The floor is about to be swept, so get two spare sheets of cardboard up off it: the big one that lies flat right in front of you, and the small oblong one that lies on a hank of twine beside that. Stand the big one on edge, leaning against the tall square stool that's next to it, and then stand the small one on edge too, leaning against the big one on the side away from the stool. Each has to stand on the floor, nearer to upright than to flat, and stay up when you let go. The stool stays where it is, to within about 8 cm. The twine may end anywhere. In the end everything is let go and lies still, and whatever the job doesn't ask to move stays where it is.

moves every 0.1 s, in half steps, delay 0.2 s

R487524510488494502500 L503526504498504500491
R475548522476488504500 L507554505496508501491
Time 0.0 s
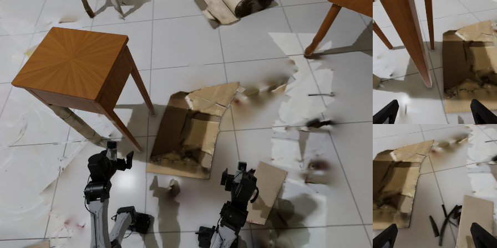C563 R534743308513558580598503482095 L400739336516554583598503480095

R466568530468484505500 L511576506496510501484
R465576532464484506500 L513574508498514500488
R466574530464486504500 L514562512504516501483
R466570528466486501500 L515554516508518501488
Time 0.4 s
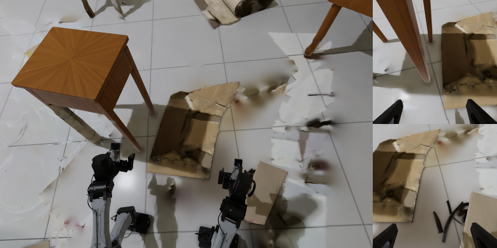C563 R530750311506567574599504488095 L401750335517559579598501478081

R466564528466486501500 L515556518508516501484
R468564529466486503500 L515556518508516501488
R469560531466486503500 L515556518508518501483
R467558532468486503500 L515556518506518501488
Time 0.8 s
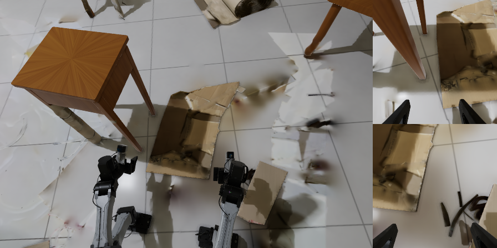C563 R524764316497582558600506497095 L403764336522561576596500472062

R465556532468484503500 L513560518506518501484
R462558530468484503500 L513562518506516501489
R464560530468484505500 L513564518506516501484
R462562530466482505500 L513562520506518501488
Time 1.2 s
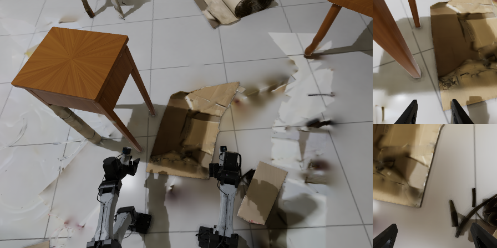C563 R518776322490591540599509504095 L404776337527563573594499466043

R462562528464482506500 L513560520506518501483
R458562529464480506500 L515560520506518501488
R455564525465480508500 L515560520506518501484
R455564523463480508500 L515560520508518501489
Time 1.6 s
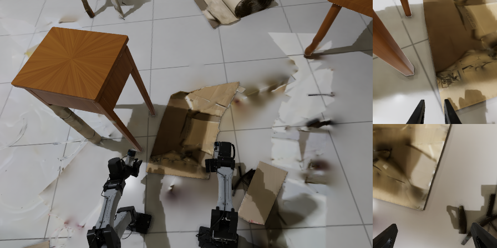C563 R513787328485596522599513510095 L406790338532565569592498460024

R456564519463480508500 L515560520508516501484
R456564515463480510500 L515558518508516499488
R466542501473484508500 L513530518510514498500
R474538492479490507500 L511524517512512498500
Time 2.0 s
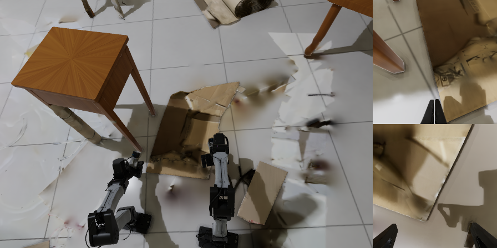C563 R507800335481598502597518517095 L407805339535568564589497454000

R482536487485492506500 L508522515514510500500
R484530490489494506500 L507524509510508498500
R487536492491494506500 L507526505508506499500
R487536492493496505500 L506516509510506498500
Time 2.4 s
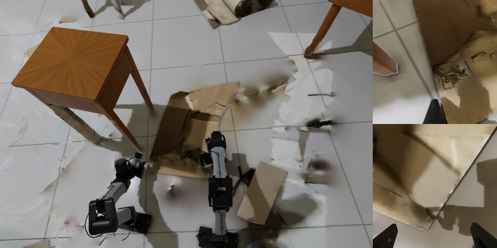C563 R505805335480598495596520518095 L408810340537567564588498452000

R486534490495496505500 L505512507508506499500
R488538486493496505500 L507514503506504497500
R488536486491496506500 L507512503506504497500
R488534486491496506500 L506514501504504497500
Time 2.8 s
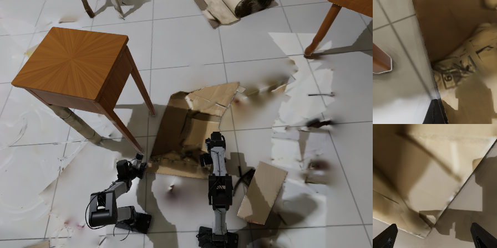C563 R505809336480598496596520519095 L408814340537566565587499451000

R488534486491496506500 L506514501
R487532484491496506500 L506514501504504497500
R487532484491496506500 L506516499
R487528484490496504500 L505514495
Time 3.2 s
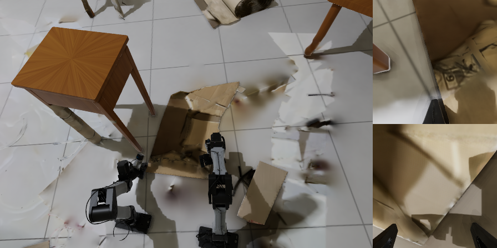C563 R505812336480598496596521519095 L408816341537565566587499451000

R489524482490496504500 L507514491
R489518482490496504500 L506516487496504499500
R489516482490496504500 L506516487493504497500
R489516482490496504500 L506514487493504497500
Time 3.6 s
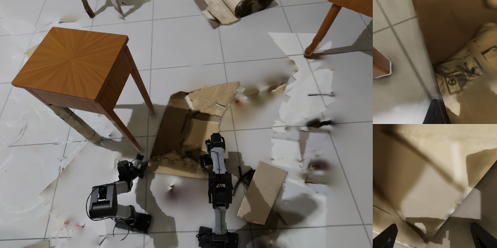C563 R505814336480598496596521519095 L408816342538563568587501451000

R489516482490496504500 L506516487493502497500
R489514482490498504500 L504516485493502497500
R491512483492498503500 L504514485492502499500
R491512483492498503500 L502514486492502499500
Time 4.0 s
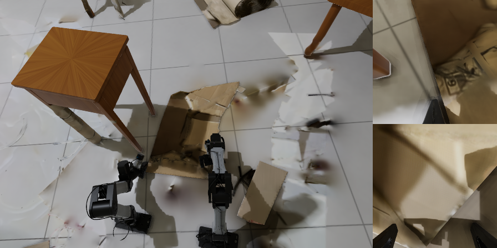C563 R505814336480598495596521520095 L408816342539562568587501450000

R491510483492498503500 L502514486492500499500
R491510483492498503500 L502514486492500499500
R491510483492500503500 L502514488492500499500
R492510485492500503500 L502512488492500499500
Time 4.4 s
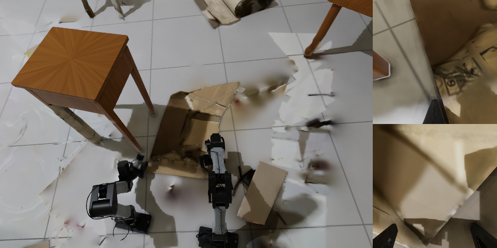C563 R505814336480598495596521520095 L409816342539562568586502449000

R492510485492500503500 L502512488492500499500
R492510485492500503500 L502512488494500499500
R492510485492500503500 L502512489494500499500
R492510485492500503500 L502512489494500499500
R492510485492500503500 L502510489494500499500
R492510485492500503500 L502510489494500499500
R492510485492500503500 L500510490494500499500
R492510485492500503500 L500510490494500499500
R492510485492500503500 L500510490494500499500
R482508487492500503500 L506510489494500499500
R472506490492500503500 L512508488494500499500
R462504492492502503500 L518508485494502499500
R459502494493504505500 L520506485494502499500
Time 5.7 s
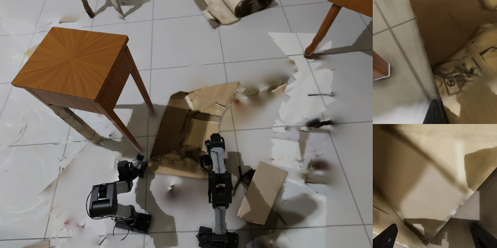C563 R504814336480598495596520521095 L409816342539562568586501449000

R467502499495504505500 L517506489
R472502502495506507500 L515504492
R475502506497506507500 L515504492
R475502506499504504500 L517504491
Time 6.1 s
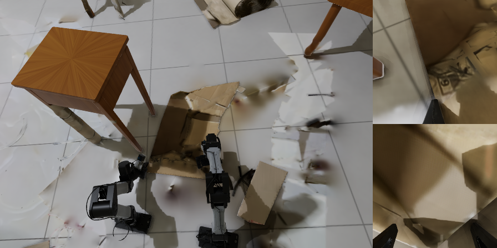C563 R500814335481598493596520521095 L410816341540562567585501448000

R473502508499504504500 L515504492
R471502509499504504500 L511502494
R469502511499504506500 L509504494
R469502511501502506500 L509504494
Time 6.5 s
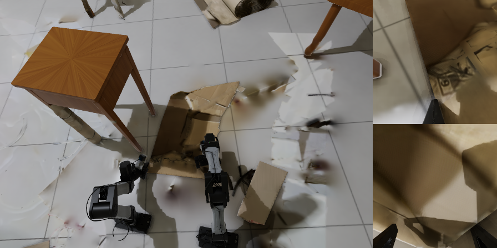C563 R499814335481598492596520520095 L411816341539563567586501449000

R471500509501500508500 L509502494
R471500509502500510500 L509504494
R471500509502500510500 L509504494
R471500509502500510500 L509504494
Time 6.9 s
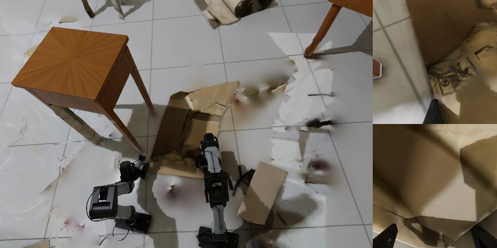C563 R498815335482598492596519519095 L411816341539563567586501449000

R471500509502500510500 L509504494
R471500509502500510500 L509502494
R471500509502500510500 L509502494
R471500509502500510500 L509504494
R471500509502500510500 L509504494
R471500509502500510500 L509502494
R471500509502500510500 L509502494
R471500509502500510500 L509504494
R465494510505496517500 L517504491497506496500
R459490509506494525500 L522506488497510492500
R453484510507494529500 L526506486496510490500
R447480510509492531500 L528506485496512490500
R441476513510492535500 L530506485496512488500
R435470514512492537500 L532506483496514488500
R428466516512492539500 L534506482494514489500
R422462517514492540500 L535506480494516487500
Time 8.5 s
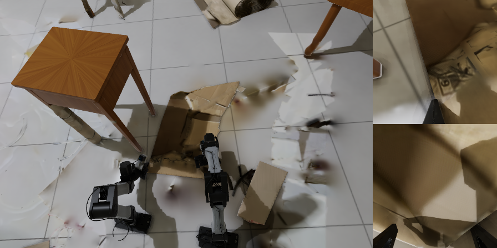C563 R499814335482598491596520520095 L411816341539562568586501449000

R418458517515492542500 L537506480494516487500
R412452518515492544500 L539506480494518487500
R410448518522492547500 L541506479492518487500
R408444519528492548500 L541506477492518485500
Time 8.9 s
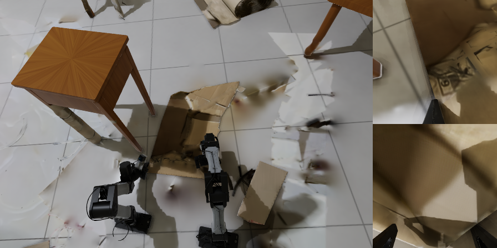C563 R498814335481598492596520520095 L411816341540562568586501449000

R410440518536494551500 L541506477492518485500
R410434520544494550500 L541506479492518485500
R412430522549494551500 L541506479492518487500
R415426524551496551500 L539506480492516487500
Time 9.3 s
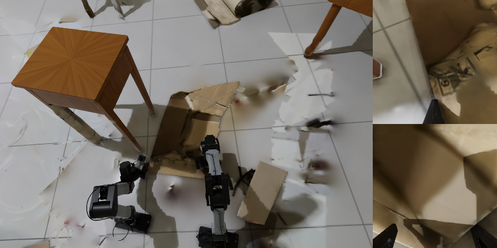C563 R498814335480598499596520521095 L411816341540562568586501449000

R416422532553496552500 L541506479492518487500
R419418535557494550500 L541506479492518487500
R421416539558494549500 L539506480492516487500
R422416543560492547500 L539506480492516487500
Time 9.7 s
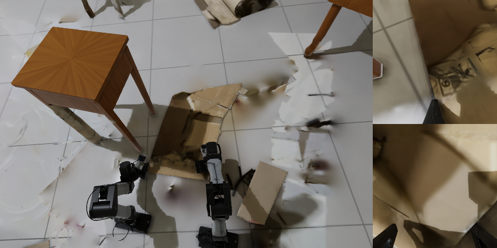C563 R498814332476596514596521521095 L411816341540562568586501449000

R424414544562492545500 L539506480492516487500
R426412544562490545500 L537506480494516487500
R428410544564490545500 L537506480494516489500
R430408546565488542500 L535506480494516489500
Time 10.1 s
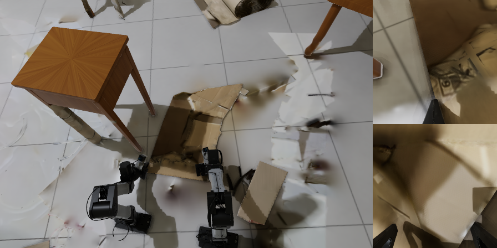C563 R498814331474591533596520520095 L411816341540562568586501449000

R430406546565486540500 L535506480492516489500
R432404545565486540500 L536506482492514489500
R434402545567486538500 L534506482494514489500
R436400545569484538500 L534506482494514489500
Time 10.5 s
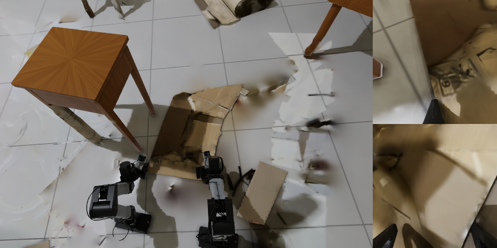C563 R498814331472582550596520520095 L411816341540562568586501449000

R442396544563488543500 L532506483494514491500
R446390545558490545500 L530506483494512491500
R453386546547496555489 L528506485494512491500
R461382547538500563489 L526506486494510491500
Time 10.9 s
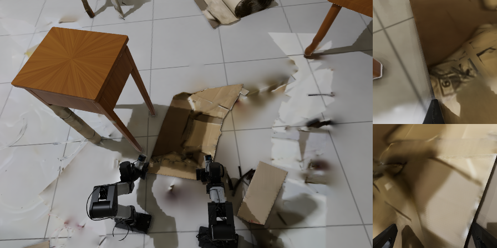C563 R498813331471572563596522519095 L411816341540562568586501449000

R465378546535500567487 L524506486495510493500
R467378546533502568492 L522508488495510493500
R470380543531502568488 L520508489495508495500
R472382543529500566492 L518508489495508495500
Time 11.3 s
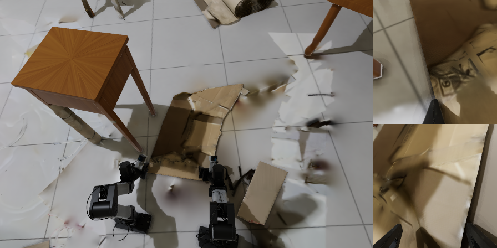C563 R500811332466563570590542506079 L411816341540562568586501449000

R476386540523496567488 L517508491495506495500
R479392536519492566492 L515508492495506497500
R483396535512488565488 L513508492495504497500
R485400535510486563492 L511508494495504497500
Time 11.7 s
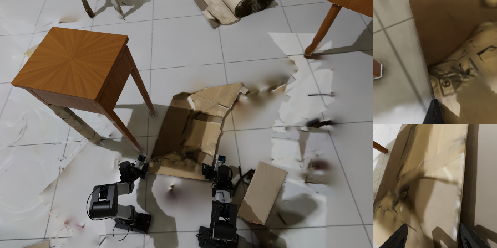C563 R502807334460555573577564494065 L411816341540562568586501449000

R481404533514484548495 L511508494495504497500
R480410529515486546492 L509508494
R484414527513486543492 L509508494496502499500
R484416527514486540495 L507508495
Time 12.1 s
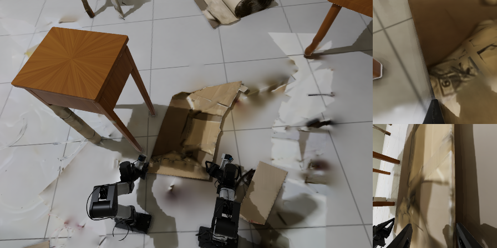C563 R504805335451549572560579487054 L411816341540561568586501449000

R480416527519486546489 L505508495
R486420529524492549490 L504508497
R480422529531492554484 L504508497496500501500
R475420524535492553489 L502508498
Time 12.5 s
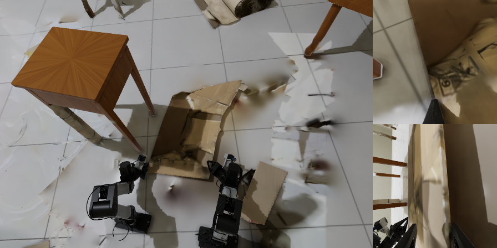C563 R505805336444542571543588482041 L411816341540561568586501449000

R482418525536494537479 L502508498
R495412531540496520485 L502508498
R503412534539498506477 L502508498
R507424533536500500485 L502508498
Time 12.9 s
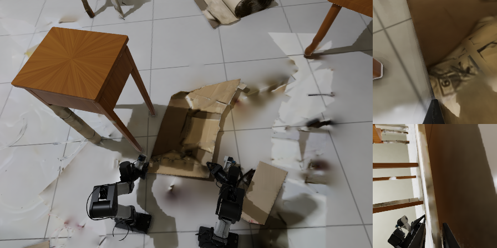C563 R501806335436529571522596481019 L411816341540561568586501449000

R511446529524504500491 L502508498
R514464524514508500493 L502508498
R514462524514508500493 L502508498
R514462524512508498493 L502508498
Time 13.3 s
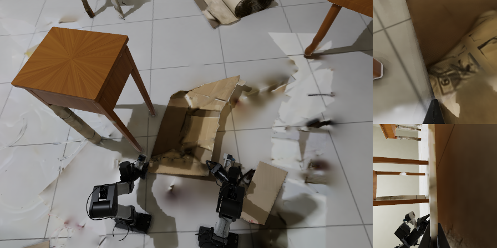C563 R500801337432519571520598493008 L411816341540561568586501449000

R514462524512508498493 L502508498
R514462524512508498493 L502508498
R514462522512508498493 L502508498
R514464522512508498493 L502508498
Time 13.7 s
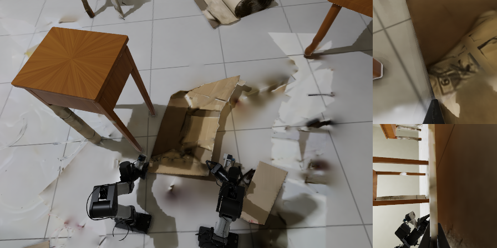C563 R500801337432519571520598493008 L411816341540561568586501449000

R511468520512506498494 L502508498
R513476516510506496494 L502508498
R510484513508506497494 L502508498
R510486511508506497494 L502508498
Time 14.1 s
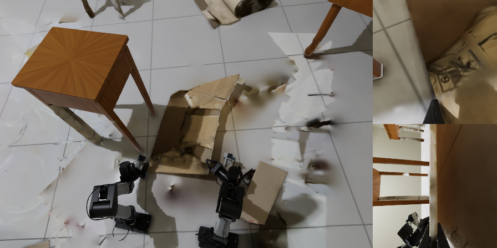C563 R500798338432517572519598495007 L411816341540561568586501449000

R510486511507504495494 L502508498
R509486509507504495494 L502508498
R507488509507504495494 L502508498
R505492503507500495494 L502508498
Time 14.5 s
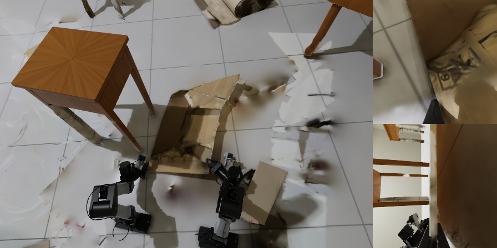C563 R501797339434517573518598493007 L411816341540561568586501449000

R497496496507496495494 L502508498
R493496493508492497494 L502508498
R491496493508492497494 L502508498
R493496493508492497494 L502508498
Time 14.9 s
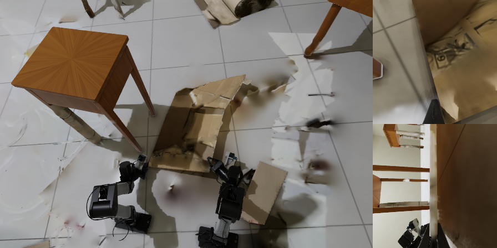C563 R502797341437517576518598493007 L411816341540561568586501449000

R493496493508492497494 L502508498
R493496493506492497494 L502508498
R491496493504494499494 L502508498
R493498495 L502508498
R498500498 L502508498
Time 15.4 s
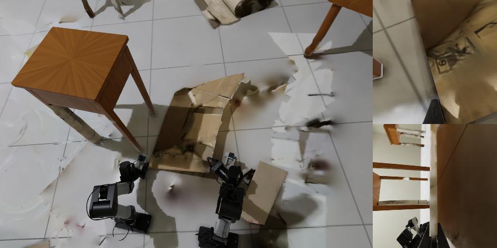C563 R501797340436517575520598495007 L411816341540561568586501449000

R500502498 L502508498
R500504498 L502508498
R500506498 L502508498
R500506498 L502508498
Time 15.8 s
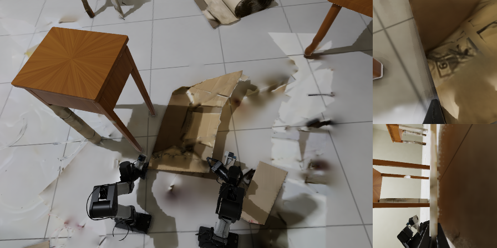C563 R501795340435515574520598498007 L411816341540561568586501449000

R500506498 L502508498
R500506498 L502508498
R502506498 L502508498
R502506500 L502508498
R502504500 L502508498
R500504500 L502508498
L502508498
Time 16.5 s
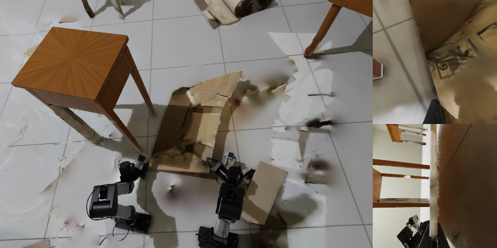C563 R501796340435515574520598497007 L411816341540561568586501449000

L502508498
L502508498
L502508498
L502508498
L502508498
L502508498
L502508498
L502508498
L502508498
L502508498
L502508498
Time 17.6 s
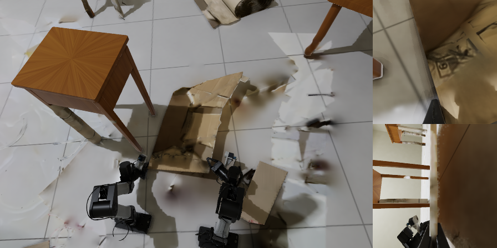C563 R501796340435516574520598497007 L411816341540561568586501449000

L502508498
R494478499499498492494 L500480488
R488454498497498484494 L499452478
R484430499496498476494 L496420462
R478414501500498472494 L496390462506500501500
R475412508499498468494 L502370461514504500500
R475418506495500466494 L504358463516504499500
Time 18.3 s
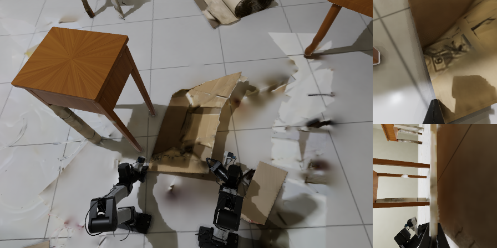C563 R499790338435521573525597494007 L411813334539568563587497450000

R470420501488500465494 L510358474527502504514
R465418495486500464494 L519362479534500509506
R461416494486500462494 L536378486545496513506
R458414490487500459494 L546384497555492518500
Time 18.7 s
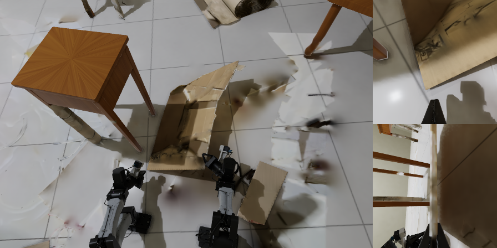C563 R494775340439534572542591493007 L413797322540567562585498448009

R456414491489502459494 L545382513563484516505
R458416490492502461494 L534380525569474511505
R472432490495504468494 L512394537559468503500
R474430490495504468494 L514380538566464498506
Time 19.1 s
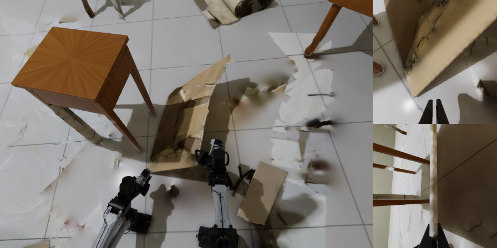C563 R486765341444547568556582489007 L424790314540563567578515439008

R470428493495504466494 L524364537574462492506
R463426498495504466494 L550352524579470489508
R462434500495504466494 L552346524580466483506
R484462499496506476494 L528358534566462469522
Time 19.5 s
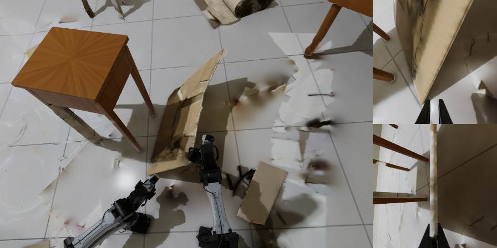C563 R478755340451557566568573487007 L430787311532556576571539442013

R493472497495508479494 L525362532560464460520
R498474498497508482494 L528368526554468455511
R494466503497508482494 L541378514550478456500
R498474500498506486494 L536396510538482460500
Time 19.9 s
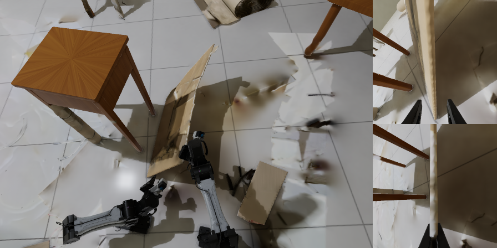C563 R472749341456564563575565487007 L435781312523539589567560457034

R502478498498506488494 L528402512534482456526
R506482497498506490494 L528406510529484455526
R504482497500506490494 L530414507527488455515
R504484497500506490494 L529416505525488455500
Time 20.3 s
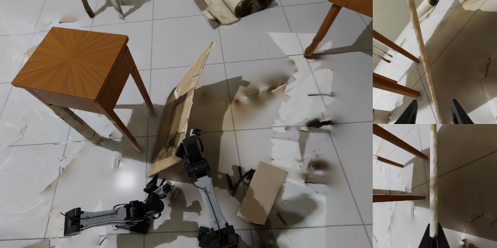C563 R470747342459566563578561486007 L440778312520527594566567467052

R504484497498506490494 L527420504524490458500
R504482499498506490494 L529418502523490456500
R506484499498506490494 L525420502521490456500
R508486497499506492494 L519418503517490453500
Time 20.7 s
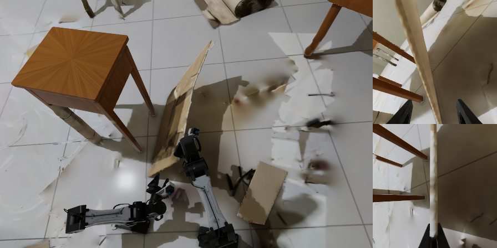C563 R468745342461567563579559486007 L443777312519521596564571472058

R510490496499506494494 L513420504515490453500
R512490496499506494494 L511422504511490454500
R512490496499506494494 L509428505511492454500
R512490496499506494494 L509430505509492456500
